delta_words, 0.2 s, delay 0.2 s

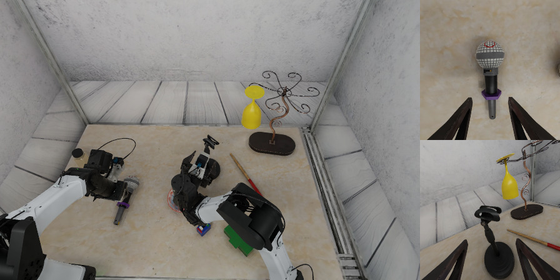R -27 710 531, 37 0 93, 90 26 -36, 79. L -348 800 443, 6 94 33, 98 0 -18, 57. Camera 895, 0 75 66, 100 1 0

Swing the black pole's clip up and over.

R right 5 up 20 away 28 cw 4 tipleft 1 open 1 L close 1
